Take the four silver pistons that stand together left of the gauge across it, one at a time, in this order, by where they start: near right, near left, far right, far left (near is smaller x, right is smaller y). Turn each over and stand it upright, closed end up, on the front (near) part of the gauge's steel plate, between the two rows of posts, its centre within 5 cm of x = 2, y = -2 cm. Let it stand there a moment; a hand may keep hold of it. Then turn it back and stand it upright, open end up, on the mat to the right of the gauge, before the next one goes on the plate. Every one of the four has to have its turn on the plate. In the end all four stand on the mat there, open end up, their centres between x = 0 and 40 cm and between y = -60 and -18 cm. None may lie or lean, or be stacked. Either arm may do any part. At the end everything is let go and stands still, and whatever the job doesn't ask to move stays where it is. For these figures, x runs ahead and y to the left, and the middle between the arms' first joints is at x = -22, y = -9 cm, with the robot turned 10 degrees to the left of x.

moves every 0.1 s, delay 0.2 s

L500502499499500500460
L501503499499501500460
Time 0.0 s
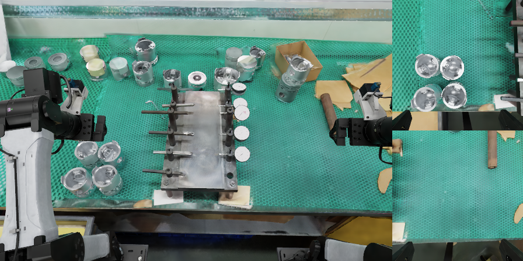C556 R600640341501586551600499498095 L421641346502587550600499497095

L502515496495503501462
L503526492491506502482
L504543487485510503490
L506553483482515505500
L507561481479518505500
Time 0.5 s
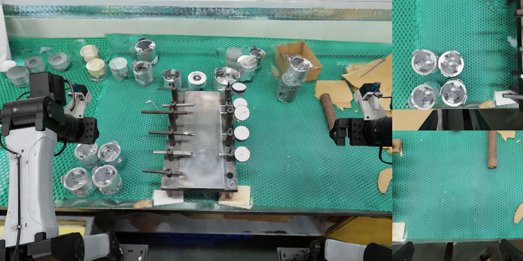C556 R600640341501586551600499498095 L422647345503590544600499495038

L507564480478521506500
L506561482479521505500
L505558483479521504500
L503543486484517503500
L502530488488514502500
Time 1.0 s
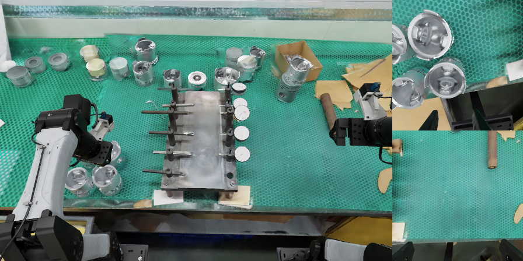C556 R600640341501586551600499498095 L425672336505599515597499474038

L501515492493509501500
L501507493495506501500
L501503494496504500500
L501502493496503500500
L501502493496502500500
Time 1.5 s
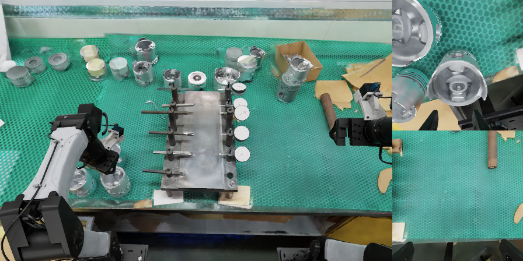C556 R600640341501586551600499498095 L425682334504600504593498463038

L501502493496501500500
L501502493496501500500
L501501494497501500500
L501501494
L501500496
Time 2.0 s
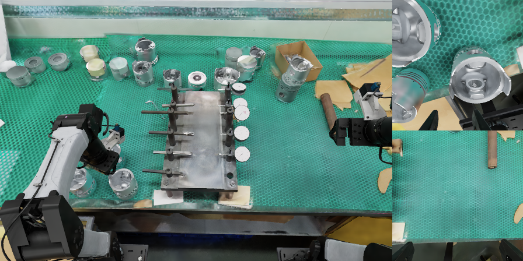C556 R600640341501586551600499498095 L425682334503600503592498461038

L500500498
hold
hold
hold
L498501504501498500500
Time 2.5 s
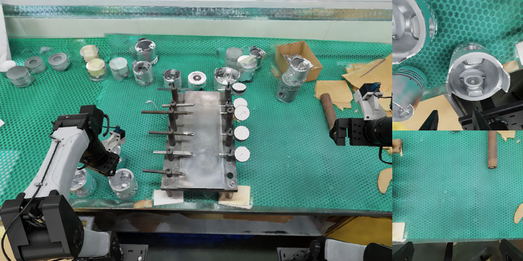C556 R600640341501586551600499498095 L425682333503600500592497461038

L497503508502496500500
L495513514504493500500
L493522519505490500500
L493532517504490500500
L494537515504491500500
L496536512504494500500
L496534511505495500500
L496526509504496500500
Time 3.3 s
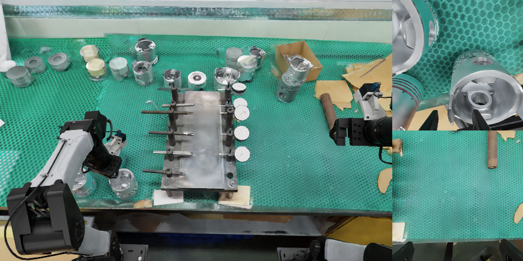C556 R600640341501586551600499498095 L425693334503600500594497466038

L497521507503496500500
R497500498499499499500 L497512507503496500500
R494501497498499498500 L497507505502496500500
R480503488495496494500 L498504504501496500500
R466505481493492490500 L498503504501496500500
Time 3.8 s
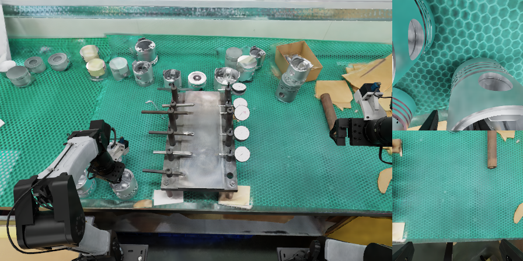C556 R600640341502586550600499499095 L425702334503600500594497466038

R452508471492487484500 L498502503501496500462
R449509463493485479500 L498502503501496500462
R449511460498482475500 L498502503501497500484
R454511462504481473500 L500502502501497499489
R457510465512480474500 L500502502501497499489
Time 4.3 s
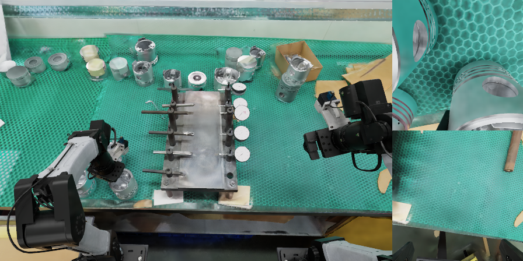C556 R579642334503589545596484525095 L424702334502600500594498467012

R458507470518479476500 L500502502501497499489
R457505474526479481500 L500502502
R455503477531480485500 L500502502
R451500480535482492500 L500501502
R446497482538484499500
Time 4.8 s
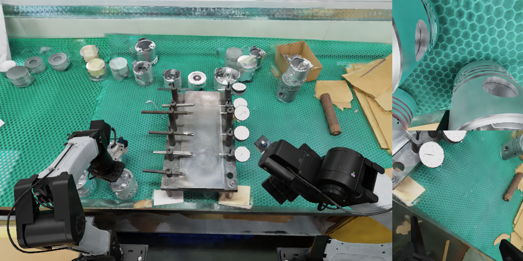C556 R553649318507581559567453558095 L424702334502600500595498469012

R442497484540488505500 L500496498499499499490
R439497482540490510500 L501490495
R436494484538493513500 L501472492
R433490485536495515500 L502454489
R431486495529499510500 L502429490503501500490
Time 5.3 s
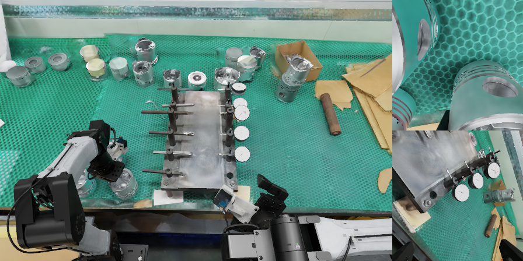C556 R529653307490551585546426549095 L424702334503600500595498470012

R428481502523502505500 L502411495509501501490
R435475507516504503500 L502403496513501501490
R448476511512504499500 L503404492512501501490
R472483510509503496500 L512413489512502497490
R489487508507501495500 L520419489513503493490
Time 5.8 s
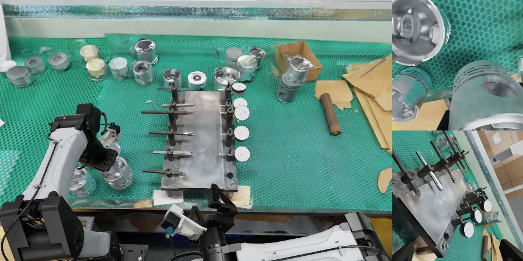C556 R500652305486527595549419530095 L424679336501600509595501470012

R499491505506500495500 L544431489515506483490
R501492504506500496500 L565439490517510474490
R501492504505501497500 L585450489515514465490
R501493504505501498500 L596454488513517458490
R501493503505501498500 L600463491510519455490
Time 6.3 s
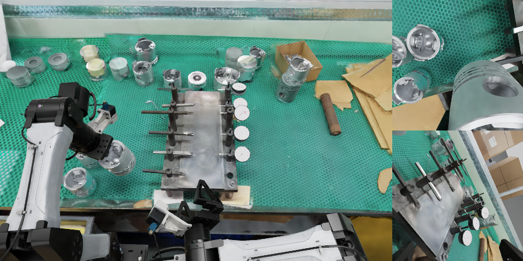C556 R495650306487525596548416528095 L433656335514597521594494466012

R501495503504501498500 L601469496509520453490
R500497501503500499500 L600482495506522452490
L599488495503524452490
L592489492501524454490
L588487491498523455490
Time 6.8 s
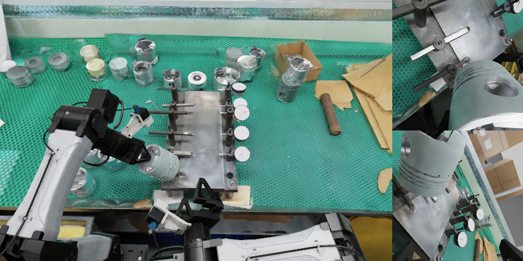C556 R495648307488521597546415524095 L465656330557581510574455450012

L569485491496519461490
L552483490496514468490
L534473492499510474490
L524467493502507479490
L519464494503506481490
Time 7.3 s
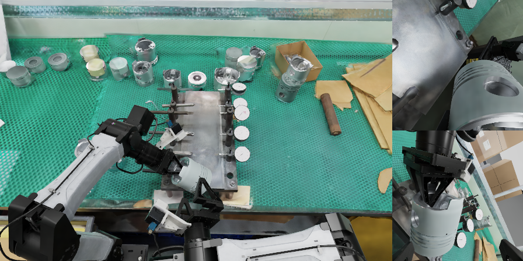C556 R495648307488520597546414523095 L488667326578561488548429448012

L517466493503506482490
L516467492502506483490
L515468492502506484490
L515468492502506484490
L515468492502506484490
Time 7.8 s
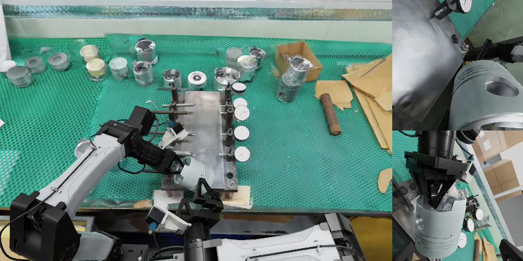C556 R495648307488520597546414523095 L489666326580558488545427448012

L514469493503506485490
L512471494503505486490
L509474496503504488490
L507478496502503490490
L505484496502502493490
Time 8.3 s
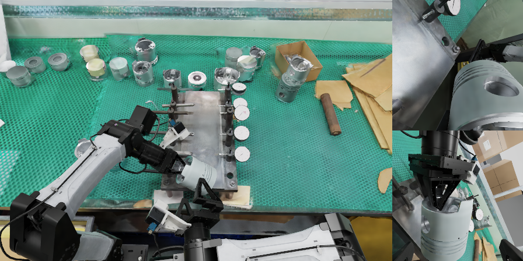C556 R495648307488520597546414523095 L492663325584553486539425447012

L503490497501501496490
L501496498
hold
L500502501
L500502501
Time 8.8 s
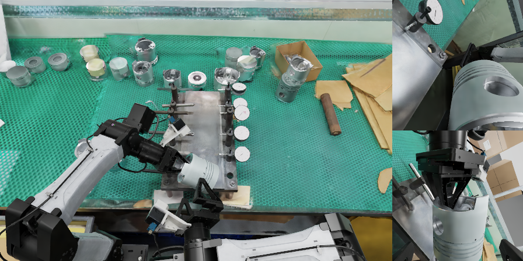C556 R495648307488520597546414523095 L493658324587547485532423445012

L500502501
L499502501
L499502501
L500502501
L499502501
L499502501
L499502501
R500500503500501500500 L499502501
R501501505500502500500 L500502501
R501503515500505500500
R501505525500508500500 L500502500
R501508534500511500500 L499502500
R498511536500512500500 L499502501
R495511530500510500500 L500502501
R494511524500508500500
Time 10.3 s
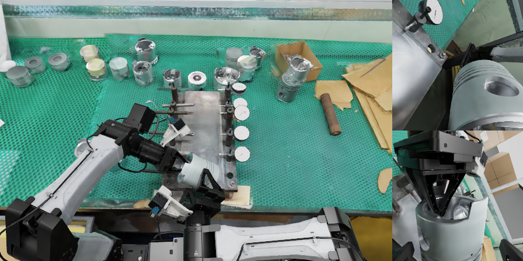C556 R498649315497520598548414519095 L493658324587547485532423445012

R495506515500505500500 L499502500
R495504508 L499502500
R495503503500501501460 L499502500
R495503502500501501460
R496500502502500500460 L499503500
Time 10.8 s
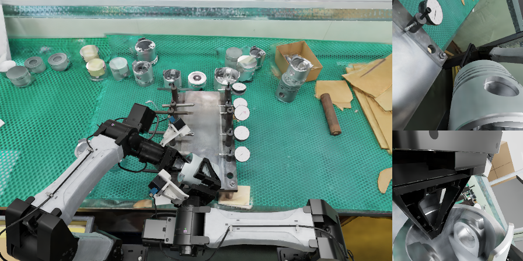C556 R498651323505521598549414516089 L493658324587546485531423445012

R496500502502500500460 L499503500
R496500502502500500460 L499503500
R497500502 L499503500
R497500502 L499503500
R497500502 L498502500499500501519
R497500502 L498502499499500501519
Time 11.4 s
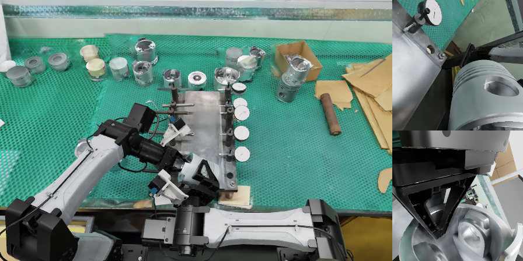C556 R498652323505522597550415516084 L493657324587546485531423445012

R498499501 L490498499497496501516
R500494499 L483495499497493501500
R501493498 L468489500497487502500
R502493498 L456486501498481504500
R503493499 L442496500498475510500
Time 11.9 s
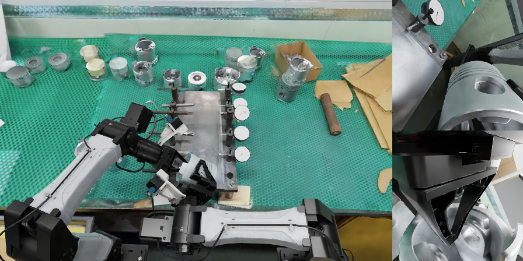C556 R496654324506522597550415516084 L491656325588546488533422447030

R503493500 L434509499496472516500
R503494500 L424530499493468523500
R502494500 L417547499489466529500
R502495501501499495490 L412557497485467532508
R503496501501498489490 L409559496483468534508
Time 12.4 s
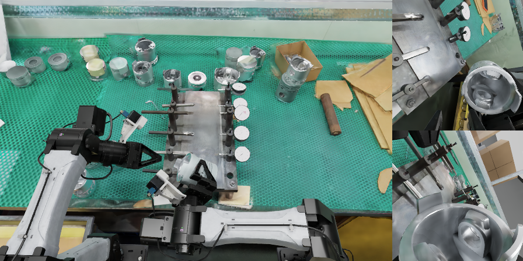C556 R497654323506522597548414516084 L468651329583552521556426462030

R504500502500495471490 L407557494480471533500
R506503503499492456490 L406554491477474532500
R507506504499489443490 L406549489474478530500
R508510505499488435490 L406542488472481529500
R509511506499488432490 L405534488472485529500
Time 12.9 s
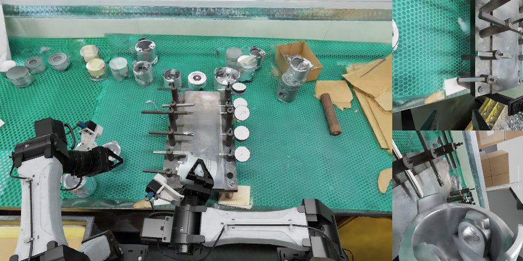C556 R497654323506522597523405520084 L435666332549578540584446503037

R509506507499488432490 L405529485471487528500
R509504507499487431490 L408529483471490525500
R509504507499487430490 L412529481470492523500
R511503510499489431490 L430529481474495519500
R512500513499490434490 L446528481478498516500
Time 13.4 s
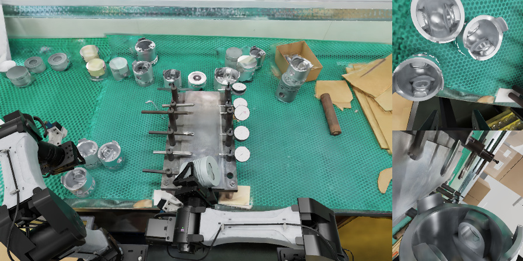C556 R499661325509524597442422525084 L401675335518595525591474533037

R513503518500493440490 L467522480483500512500
R514507522501496444490 L478517481486501509500
R511508519502498460490 L485512483489501507500
R507509514504498472490 L489511483490500505500
R504513507504498482490 L490510484490500504500
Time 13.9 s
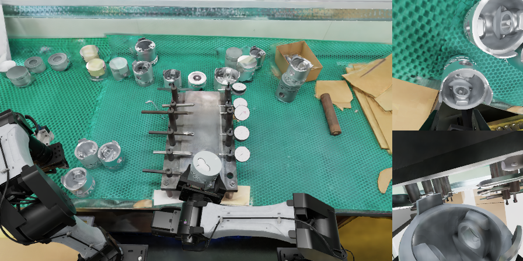C556 R503666330516523596403484520084 L387681335506599512592490539037

R502515503504499489490 L491510484490500503500
R499511501507499494490 L491510484490500503500
R500511500509499496490 L491510484490500503500
R501510499511499496490 L493509485491500503500
R501508499512499496490 L496506487493501503500
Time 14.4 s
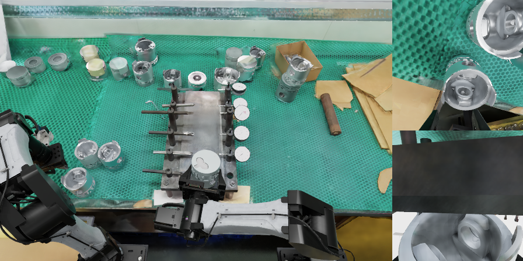C556 R504671333518520596402502518084 L386682334505599510592492539037

R501507499510499497490 L499504490495501502500
R502507499508499498490 L501503493496500500500
R502506500506499498490 L501501496
R502506500505500498490
R502506500503500499490
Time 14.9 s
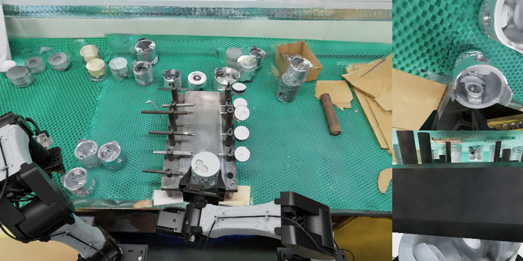C556 R504671332518511598402503517084 L384683331501600503592497539037

R502505500
R502505500
R502505500
R501505501
R501505501
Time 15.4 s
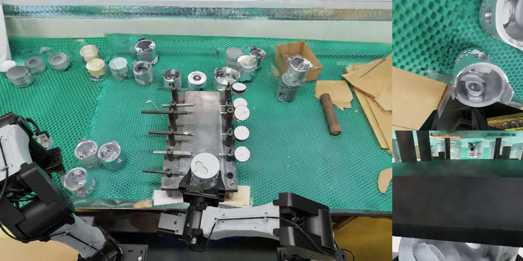C556 R504672332517508598401503517084 L384683330502600502592498539037

R501504501
R501504501
R501504501
R501504501
R501504501
R501504501
R501504501
R501504501
R501504501
R500504501
R500504501
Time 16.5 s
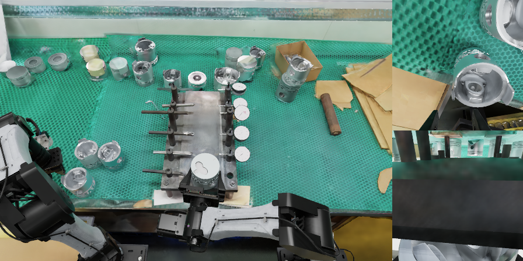C556 R504672332517506598401503517084 L384684330502600502592497539037

R500504501
R500504500
R500504500
R500504500
R500504500
R500504500
R500504500
R500503500
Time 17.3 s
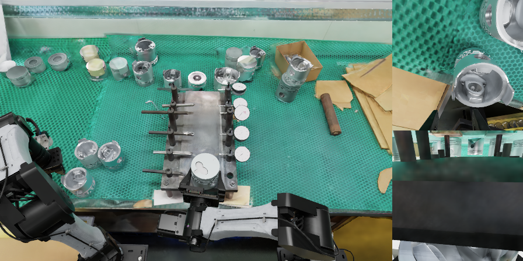C556 R504672332517505598401503517084 L384684330502600502592498539037

R500503500
R500503500
R500503500
R500503500
R500503500
